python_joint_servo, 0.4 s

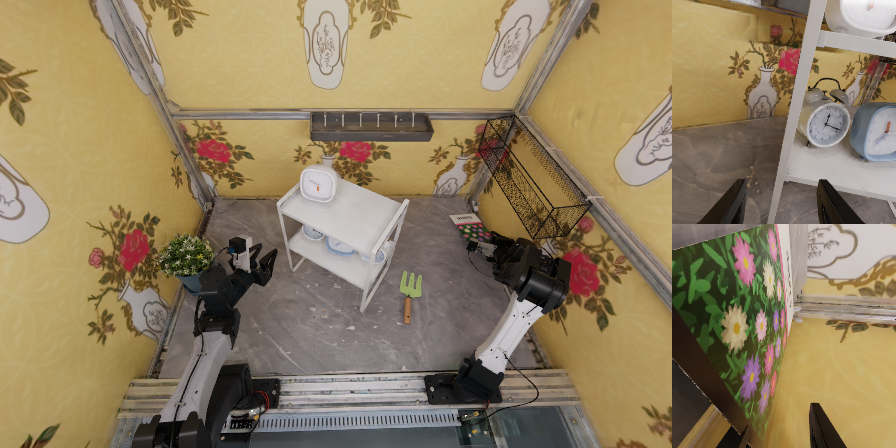R joints -35 130 65 43 -25 -98, 498 -564 39, 93 -13 -34, 33 -6 94, 34. L joints 3 49 23 21 30 -5, 315 240 242, 89 -45 -7, -44 -89 14, 50. Camera -130 61 894, 64 -2 -77, -2 -100 1
right.servo_j([-0.610, 2.261, 1.126, 0.751, -0.439, -1.717])
right.gripper.move(0.034)
left.servo_j([0.046, 0.854, 0.395, 0.369, 0.523, -0.091])
left.gripper.move(0.050)

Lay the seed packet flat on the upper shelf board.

right.servo_j([-0.629, 2.279, 1.138, 0.723, -0.738, -1.833])
right.gripper.move(0.033)
